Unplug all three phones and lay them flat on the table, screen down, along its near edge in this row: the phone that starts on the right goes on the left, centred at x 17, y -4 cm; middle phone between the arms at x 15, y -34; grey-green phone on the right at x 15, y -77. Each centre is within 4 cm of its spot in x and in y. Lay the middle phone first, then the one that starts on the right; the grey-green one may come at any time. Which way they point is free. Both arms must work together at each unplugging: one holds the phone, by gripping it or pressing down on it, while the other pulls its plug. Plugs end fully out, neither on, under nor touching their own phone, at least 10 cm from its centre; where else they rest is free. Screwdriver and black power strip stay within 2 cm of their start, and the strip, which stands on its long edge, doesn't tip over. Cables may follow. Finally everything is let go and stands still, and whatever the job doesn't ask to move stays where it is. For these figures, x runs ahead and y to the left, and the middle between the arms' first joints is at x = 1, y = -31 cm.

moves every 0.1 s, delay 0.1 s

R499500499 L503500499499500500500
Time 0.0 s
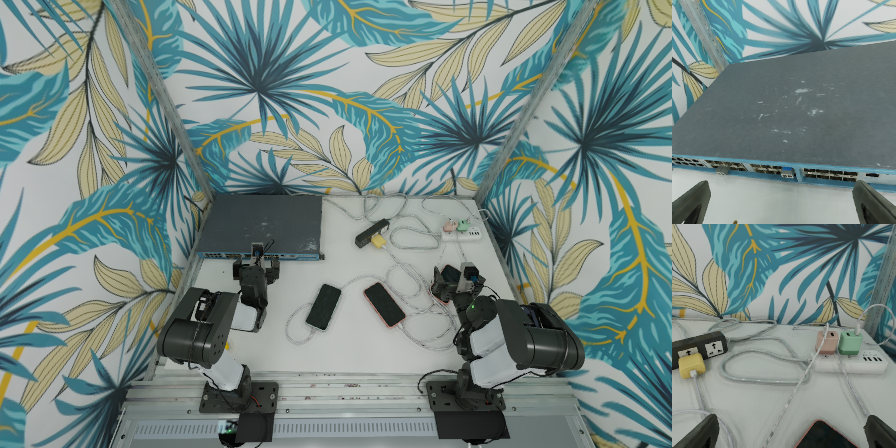C552 R594692358498506600600496503094 L436699372477526594596522518093

R499500499499499500500 L506501499498499499500
R496502496496498499500 L515501497495498497500
R494502494494497498500 L523500495494496495500
R490503490492496498500 L531497494492494493500
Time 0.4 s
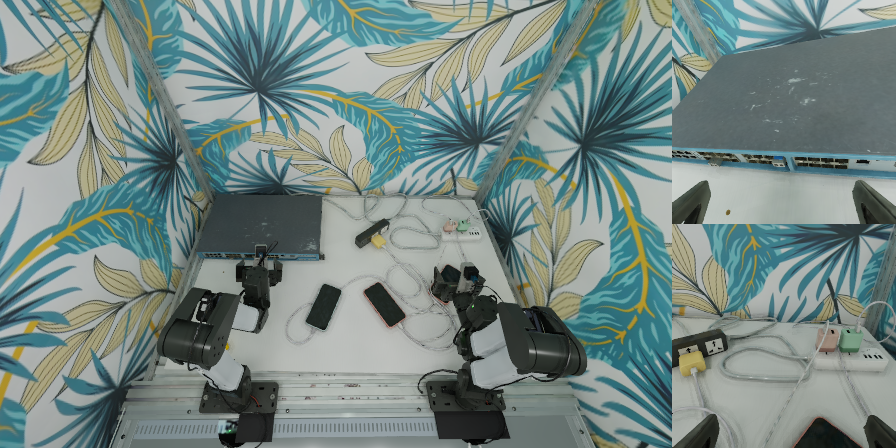C552 R594690358498507600600496503094 L441702371479533592596523514093

R488512488487495497500 L533498492489491492500
R487519489485494497500 L525502491488490492500
R485525488482493497500 L524506488486488493500
R484527487480493497500 L525510485485487493500
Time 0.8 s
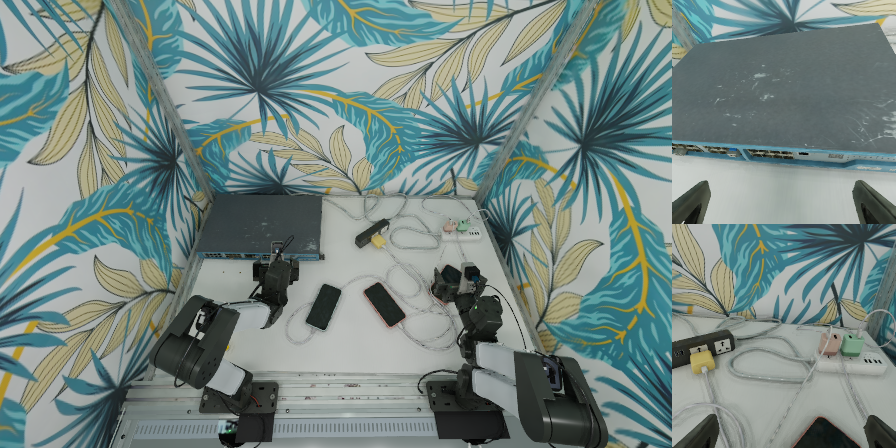C552 R591690354495513599600494506094 L454701370479543588597517515093

R483522487481493496500 L529508485484488493500
R483517487482492496500 L530509484484488493500
R483519486481493495500 L528514482482487494500
R484520485480493495500 L527516480482487495500
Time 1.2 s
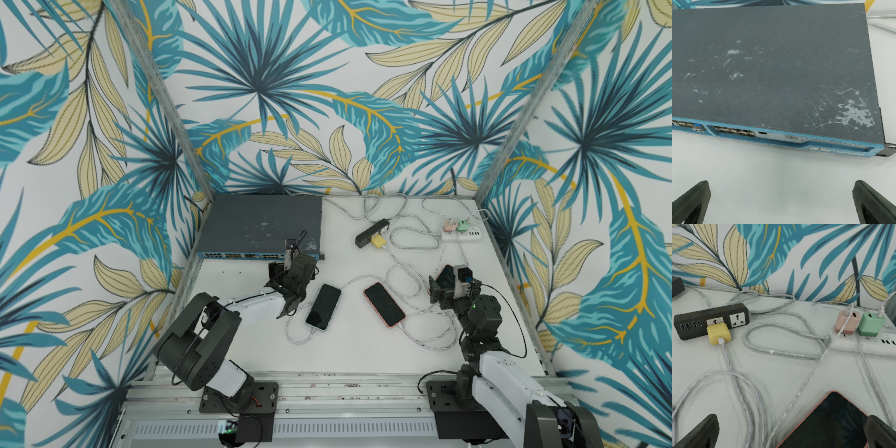C552 R587693350488527596599492514094 L468701367479556580598510518093

R483519483481493495494 L528514480482487495500
R485517483481494495494 L527512480482487495500
R486515482483494495500 L527510481483488495500
R487513482483494495494 L529511479482489494500
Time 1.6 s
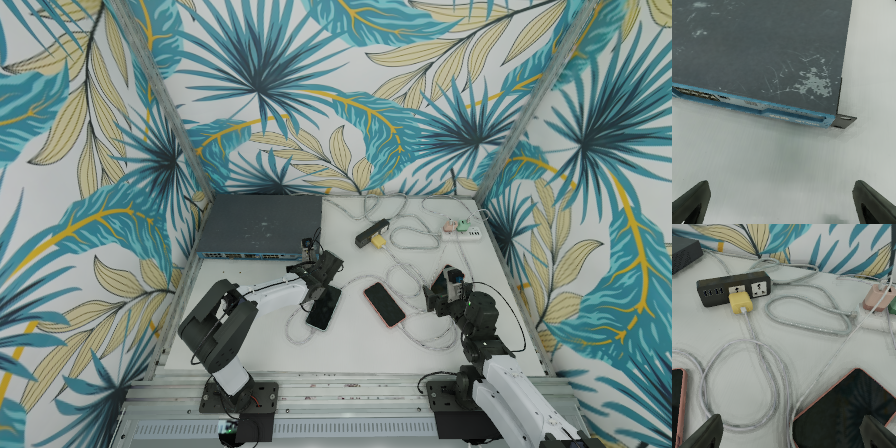C552 R580697345481542589597492524089 L481704365478570568597507525093

R487511482484495495494 L531512478481490494500
R487510482485495495500 L532512478481490494500
R486508481486495495493 L533511478481490494500
R487508481487496495493 L533511477481491494500
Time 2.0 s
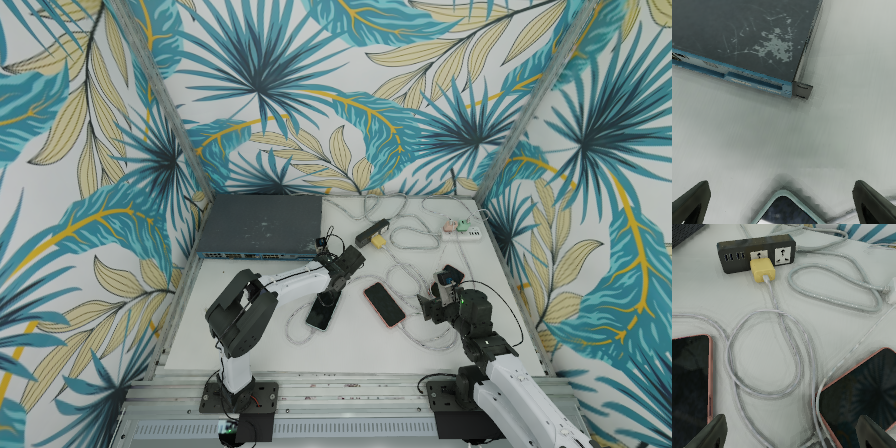C552 R575701340477557579594493533080 L495706361480581555595503531093

R487507482487496495500 L532510477481491494500
R488507482487497496491 L533510476481491495500
R488508482487497496491 L534510476480491495500
R487508482487497496500 L533510476480492495500
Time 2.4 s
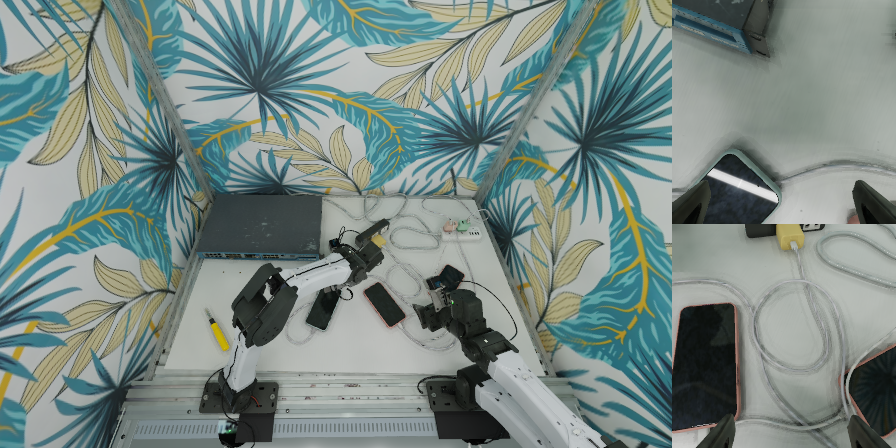C552 R570705334474568569591493541068 L509708358485590542593499536093

R487508481487497496489 L532510475480492495500
R486508482487498496490 L532509474479492496500
R487507482488498497495 L532509475480492496500
R488507484489499497490 L531509475480493497500
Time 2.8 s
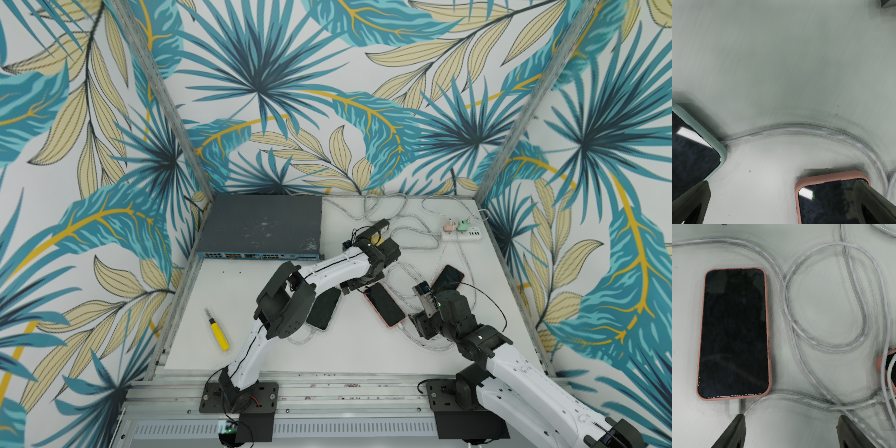C552 R564709327473578556588496548058 L523710356492596527591495542093

R490505487491500497490 L525509474481493498500
R491503490493500498495 L520508476483494499500
R493500493495500499500 L513507477485494500500
R494498495497501499493 L508505480487495501500
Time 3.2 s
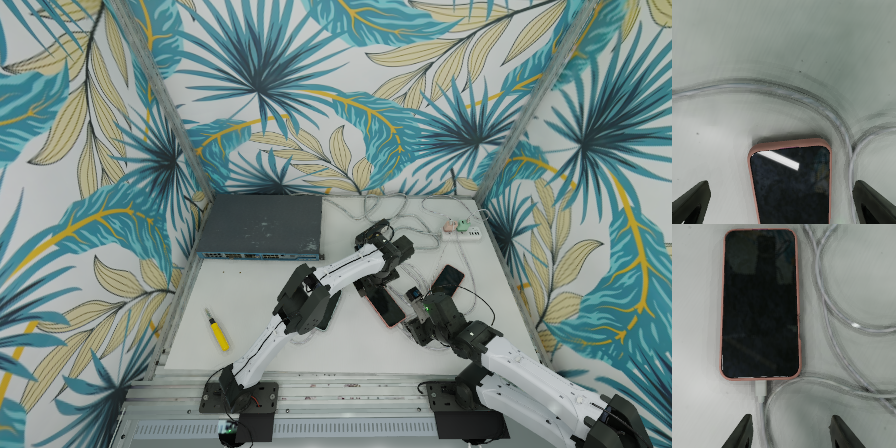C552 R561713322474585547586498551049 L534712352498599514588495547093

R493497496498501499493 L506505482488496502500
R494496497498500500500 L504505484490497503500
R496497498 L502505484491497503500
R496496499499501500500 L500505484491497504500
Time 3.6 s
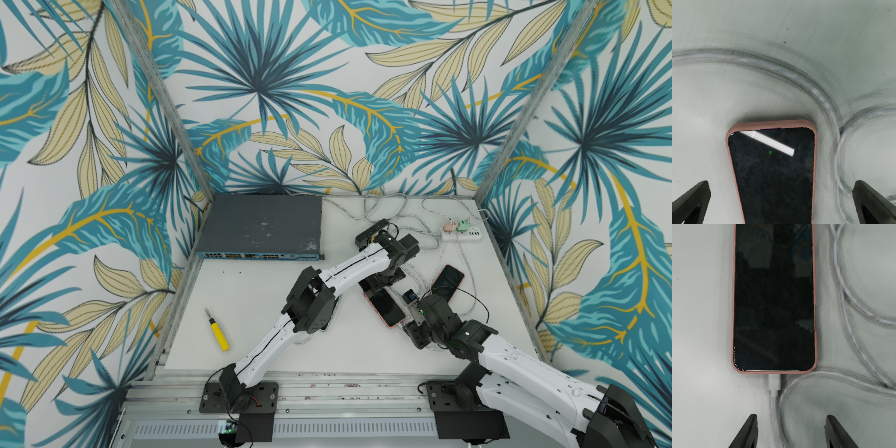C552 R559714320475586543586499552043 L538713351501600508587495549093

R495496499499500500500 L499505486492498503500
R495496499498500499500 L500504487492498503500
R495495500 L499505486492498504500
R496495500 L498504488494498504500
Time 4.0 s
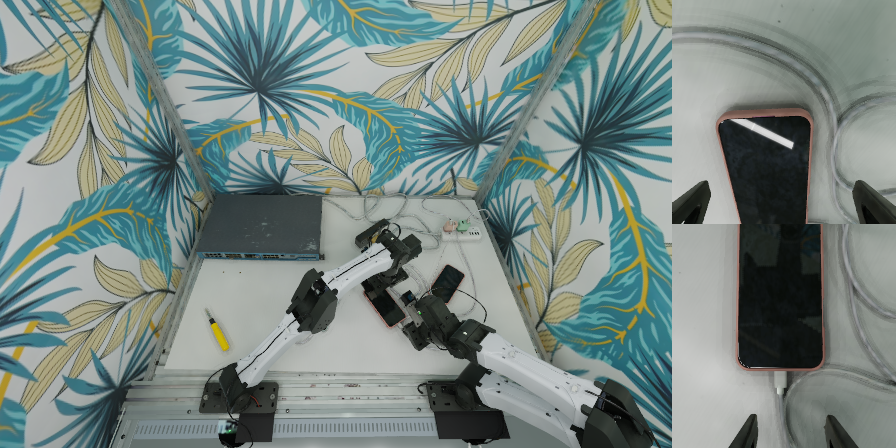C552 R558715319474588541585500553043 L541713350503600504586495550093

R498494501 L494505487494498505500
R499494502 L490505487494499506500
R499494503 L491505489495499505500
R499493503 L493505491496499504500
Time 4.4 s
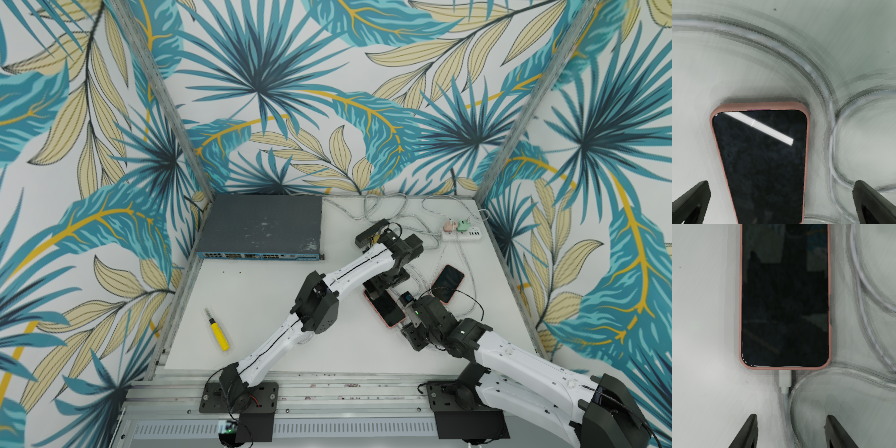C552 R558715319475588540585500553043 L541713349502600502586497551093

R499493503 L493505491496499504500
R499494502 L493504492497499504500
R500496501 L494504493497499504500
L496504495498499503500
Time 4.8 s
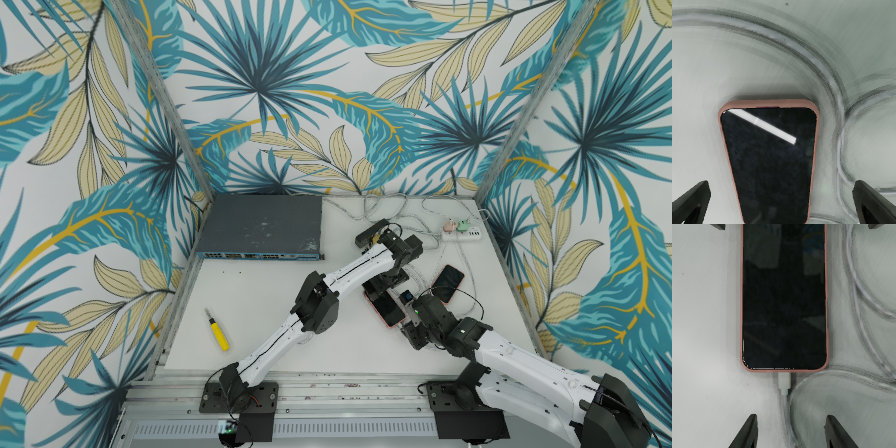C552 R558714319475588541585500552043 L540713347500600500586500551093

L498502498
hold
L502497502
L502497502
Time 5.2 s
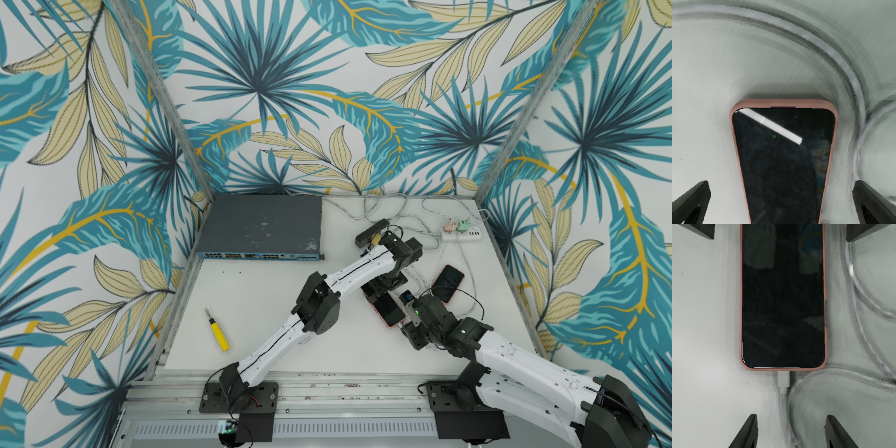C552 R558714319476588541585499552043 L539714346498600498585503552093

L502498502
L502498502
L502499502
L500501500
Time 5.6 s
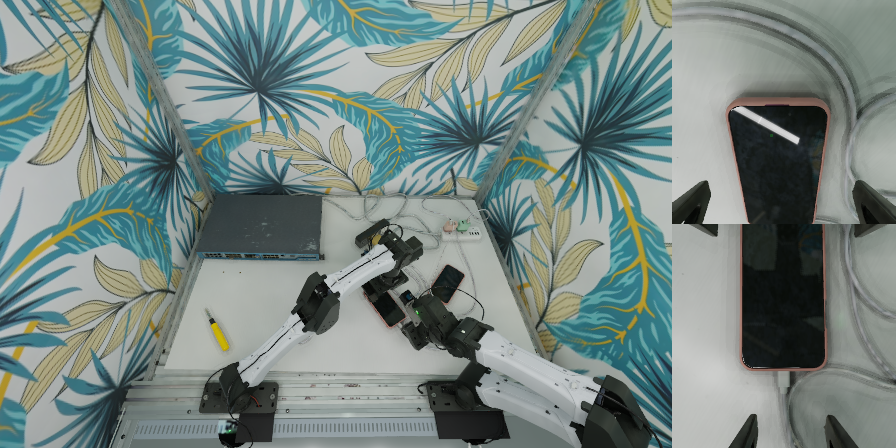C552 R558714319476588541585499552043 L540713347499600500585501552093

L498503499
L498503499
L498502499
L500501500
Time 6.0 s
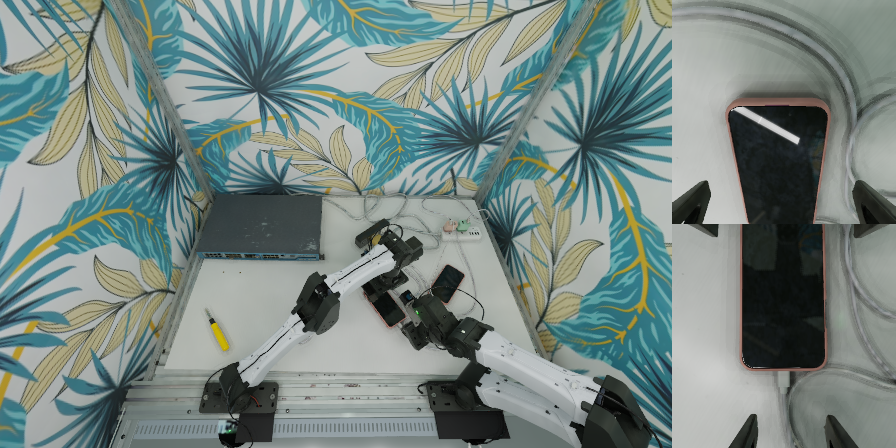C552 R558714319476588541585499552043 L539714347498600499585502552093

L500500501
hold
R499501500 L500503499
R499502500 L499506498
R498503500 L499512498
R498504500 L504507501503500496500
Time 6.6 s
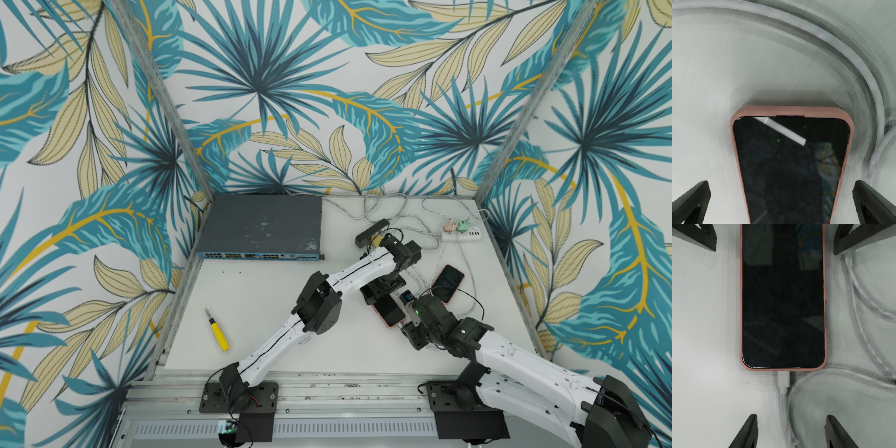C552 R558714319476588541585500552043 L537721345493600495585509552093

R497505500 L508500504505500494500
R497507500 L508503505504500494500
R497508500 L508504505504500495500
R498509500 L508505505503500496500
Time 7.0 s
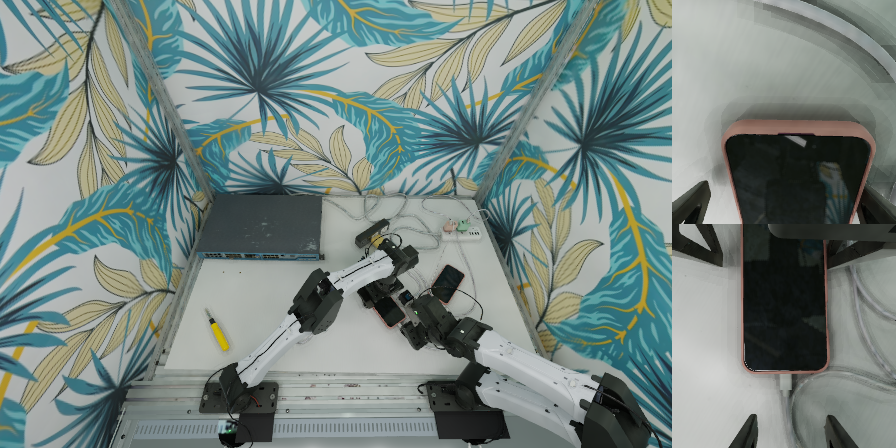C552 R557714320475588541585500552043 L537723345496600497585505552093

R499510499 L508505504503500497500
R500511498 L506504504502500497500
R501511497 L503504502
R502512497 L502504501
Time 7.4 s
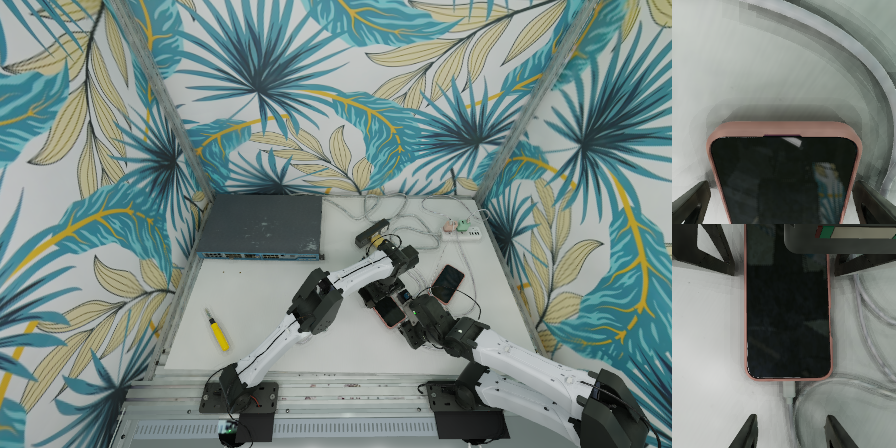C552 R556714320474587542585500552043 L538723346498600499585502552093

R502512496 L502503501501500499467
R502511496 L502503501500500499467
R503510496 L500503499500500501482
R503510496 L499503499499500501486
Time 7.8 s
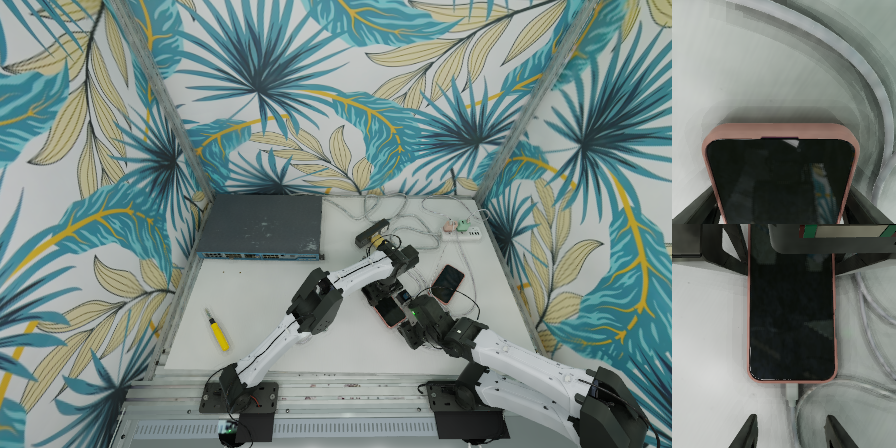C552 R555715320474587542585500552043 L539723346500600500585500552074

R503510496 L499503499499500501486
R503509496 L499502499499500501486
R502504498 L499499499
R500501500 L499495499
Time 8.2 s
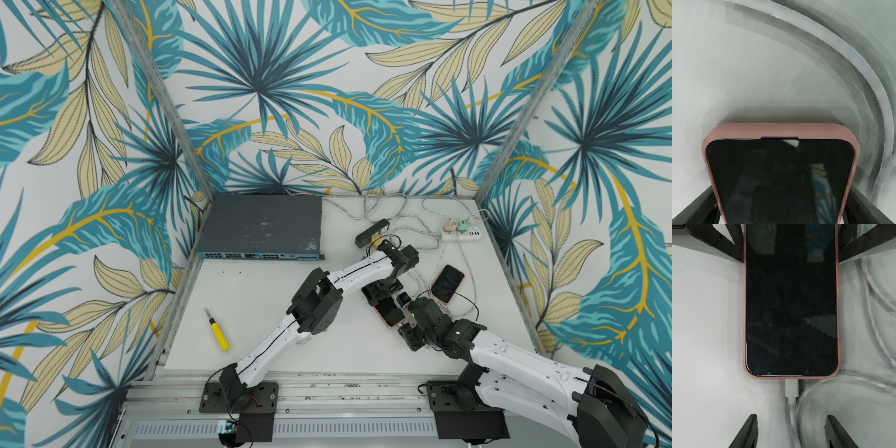C552 R556717319476588541585500552043 L539723346499600500585501552074

L499488499
L499482499
L499478499
L500478500
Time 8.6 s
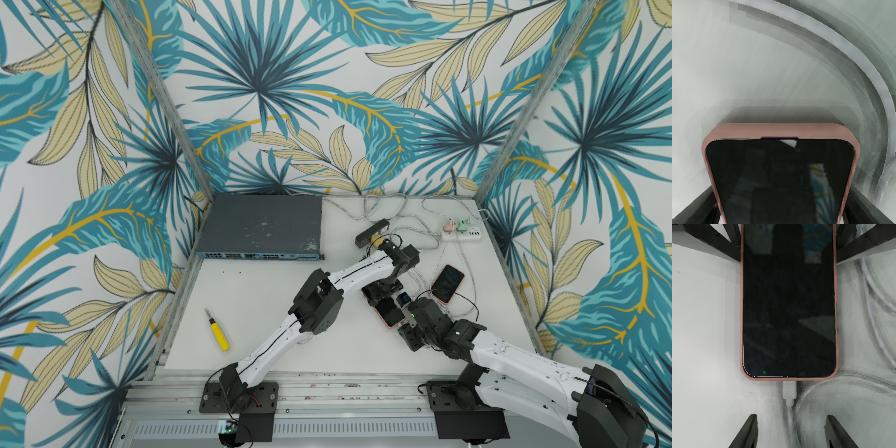C552 R556717319475588541585500552043 L539722346497600498585503552074

R500501500 L501479500
R500501501 L502481500
R499500502 L502483501
R498500504 L503485502502500498490
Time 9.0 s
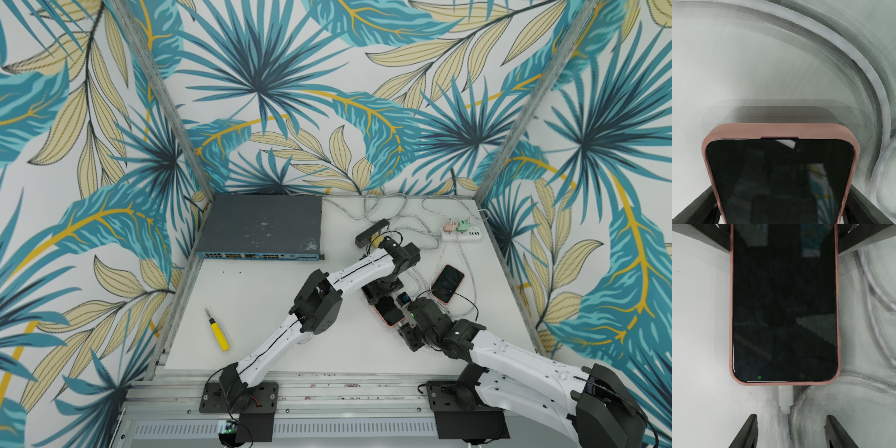C552 R556718319476588541585499552043 L538720346497600498585504552074

R496499506 L503487501
R495498509 L503488502502500498490
R494496510 L504488502502500497490
R493493511 L504488503502500497490
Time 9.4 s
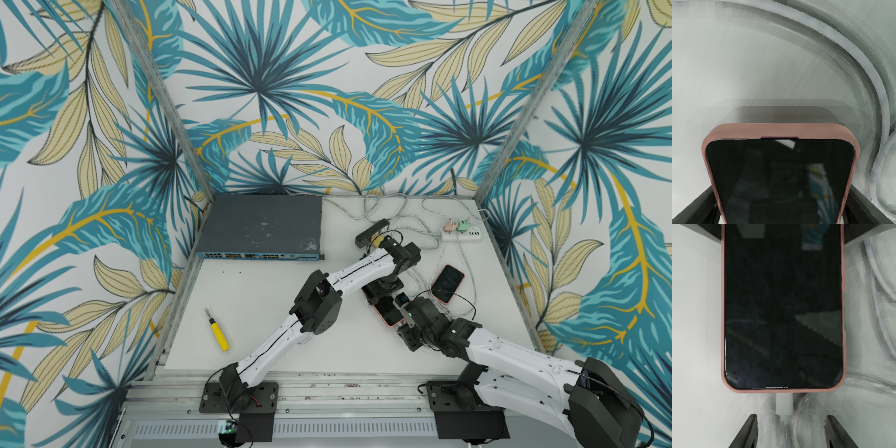C552 R556720320477589539585499552043 L538719345496600497585505552074

R493491510502499503500 L503489503502500497490
R494490509502499503500 L503489503502500497490
R494490508502499503500 L502491502
R494491506502499502500 L502491502
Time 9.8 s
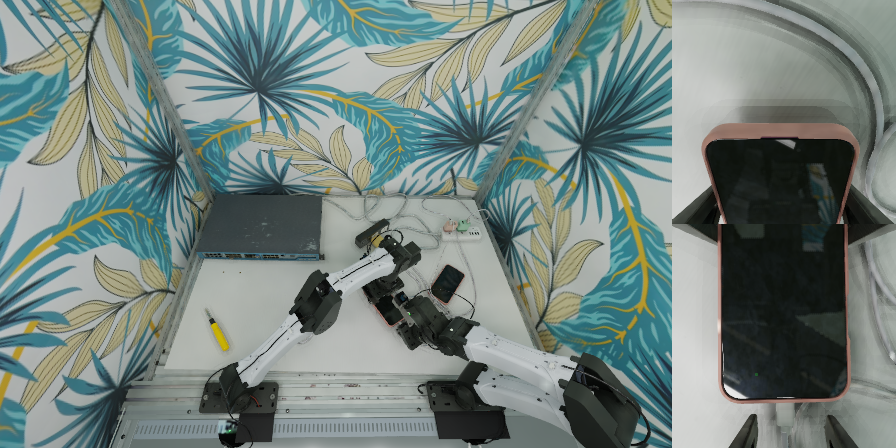C552 R556720321477589540586499551043 L538719345497600498585504552074

R494491506502499502500 L502491502
R495493505 L502491502
R497496502 L502492502
L502493501
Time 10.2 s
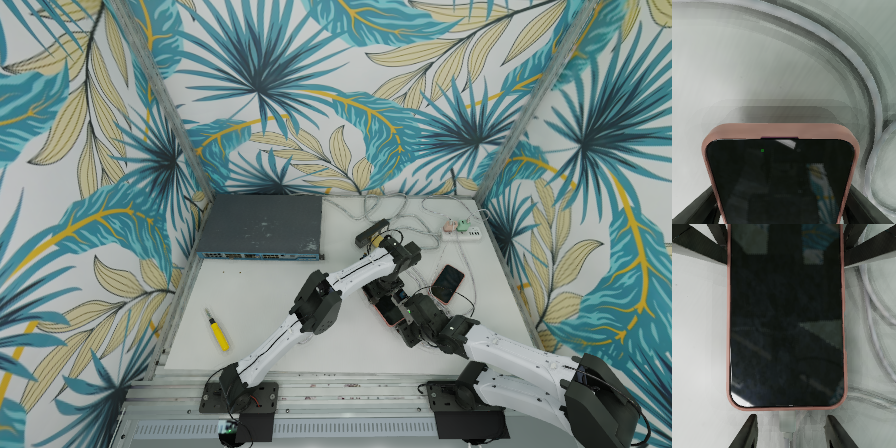C552 R554717322476588542585499552043 L539718346497600498585503552074

L501495501
hold
L499503499
L498505499
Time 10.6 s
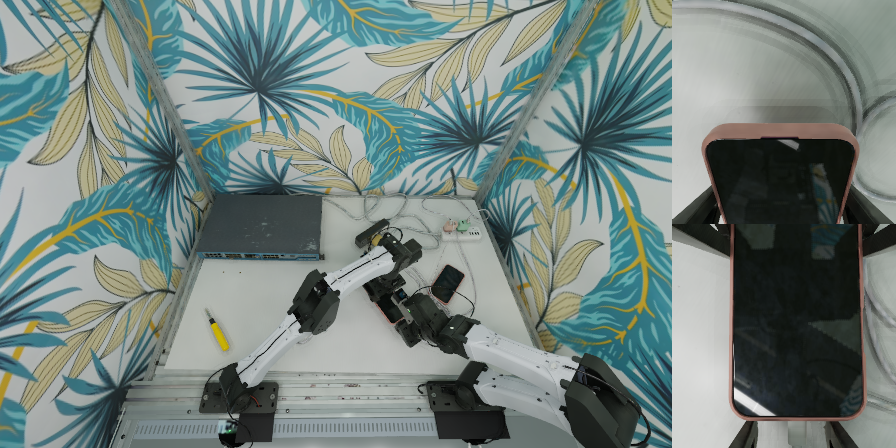C552 R554717322476588541585499552043 L539716346500600500585501552074

L499504499
L499503499
L500502500
L500502500
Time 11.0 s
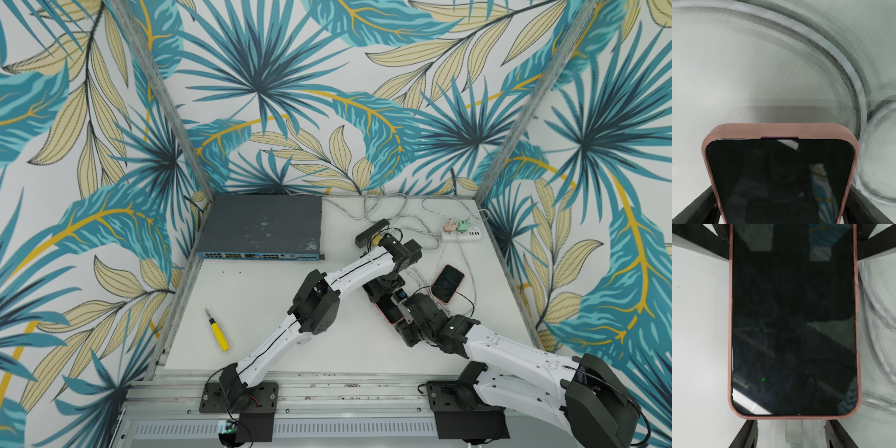C552 R554717322476588541585499552043 L539716346499600500585501552074

L500502500
hold
L500502500
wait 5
L499503499
L499503499
L499503499
R501500500500500500473 L499503499
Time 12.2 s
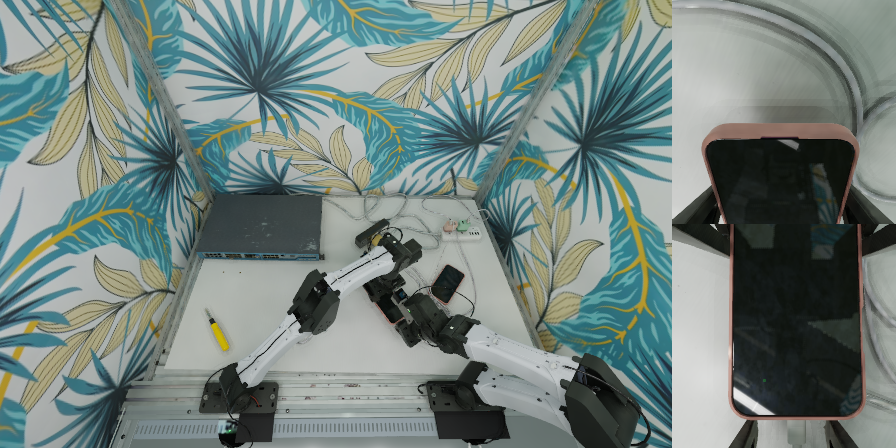C552 R554717322476588541585499552043 L539716346499600500585501552074

R502499500500500500473 L499503499
R502499500500500500471 L499503500
R501499500500500501484 L499503500
R500499500500499501492 L499503500
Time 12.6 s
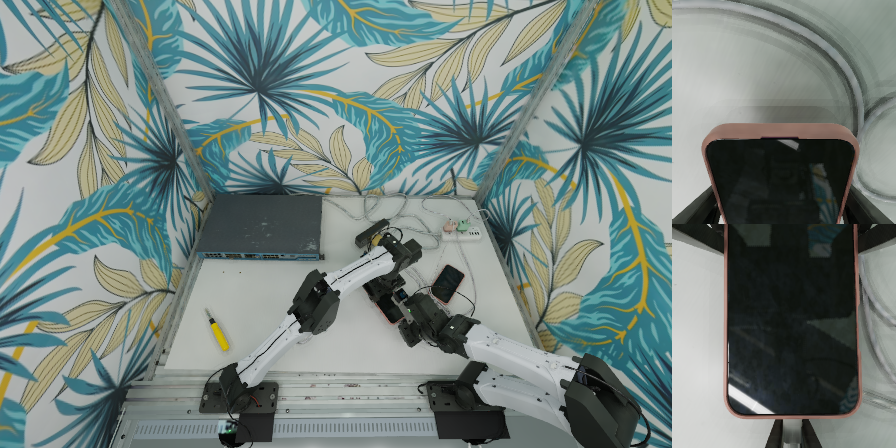C552 R555717322476588541586499552009 L539716346499600500585501552074

R500499500500499501492 L499503500
R500499500500500501492 L499503500
R500499499 L498503501
R500499497 L497503503
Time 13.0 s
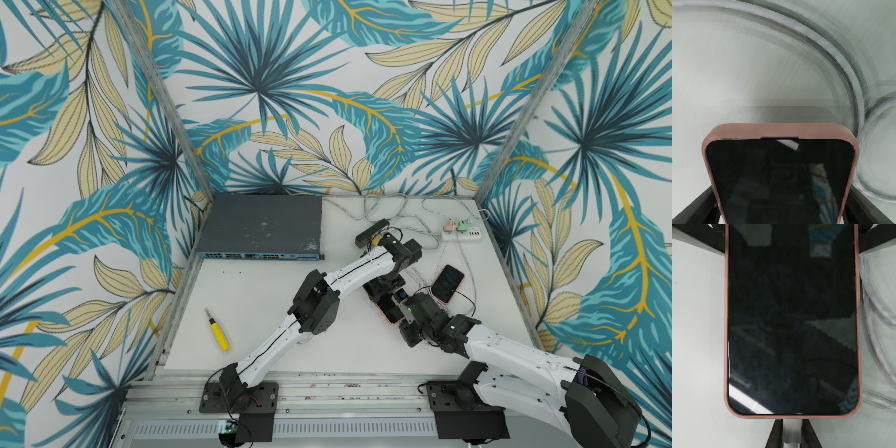C552 R555717322476588541585499552009 L539716346500600499585501552074

R501499495 L492503507
R501500493 L489503512
R502500489 L483502517
R503500486 L477501525503501503490
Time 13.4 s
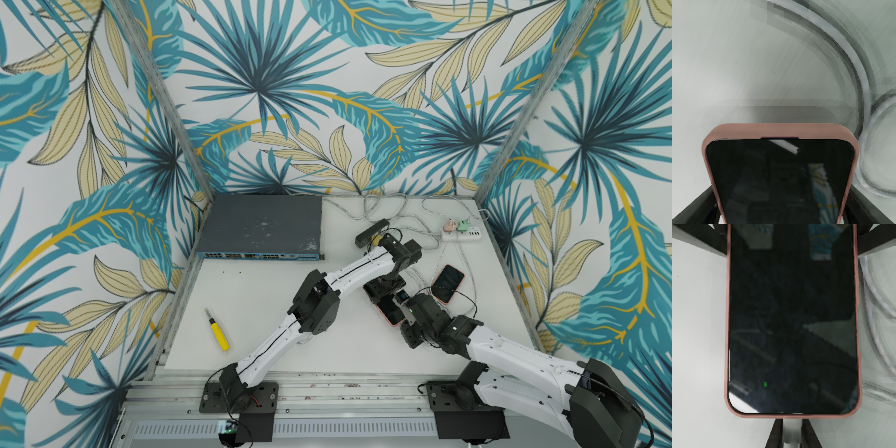C552 R555717320475588540585500553009 L540716344502600495585501552074

R503501488 L477500526504501503490
R505503487 L473498534507500504490
R507505486 L470498539509499505490
R508507483499500497492 L467498543511499506490
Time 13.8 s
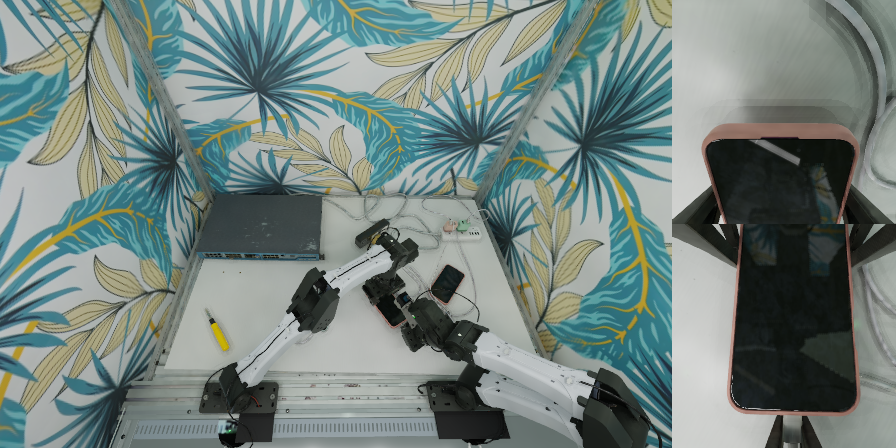C552 R554715319472586543586502552009 L540717343505599488587502550074

R509509484498500496492 L467498544512498507490
R510511484496500495492 L466499547514498508490
R512513484495500494492 L464500550515497509490
R512513483495499494492 L463500552515497509490
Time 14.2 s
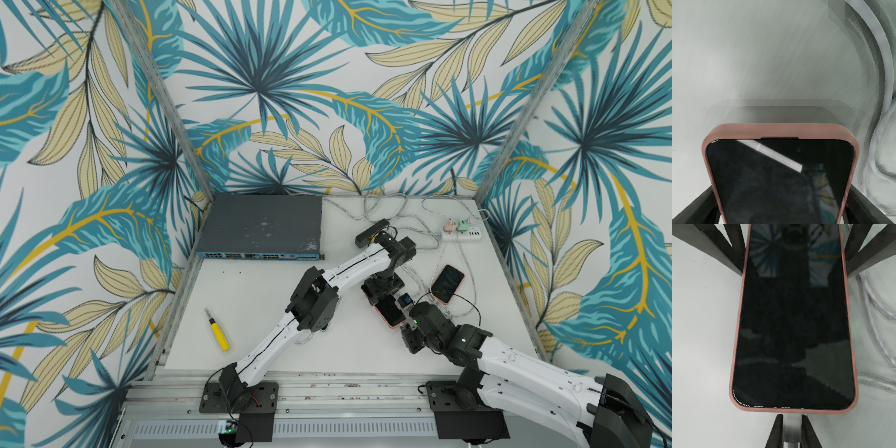C552 R554713318471584546586502551009 L540716342507599485587502549074

R513514481495499494492 L461500554515497509490
R513515482494499493492 L461500554516497509490
R514516481494499493492 L461500556517496510490
R515517480493499492492 L460501558518496510490
